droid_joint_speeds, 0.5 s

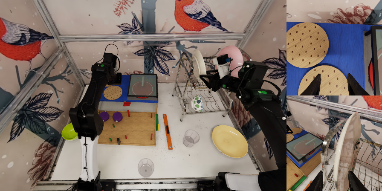R joints -4 80 83 -24 -33 -17, 425 -242 381, 82 49 -30, 54 -84 7, 39. L joints -9 130 138 -64 -4 -6, 553 237 224, 55 0 -83, -2 -100 -1, 44. Camera -48 61 797, 64 0 -77, -1 -100 -1

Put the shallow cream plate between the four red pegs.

[0.00, 0.00, 0.00, 0.00, 0.00, 0.00, 0.62, 0.00, 0.00, 0.00, 0.00, 0.00, 0.00, 0.51]
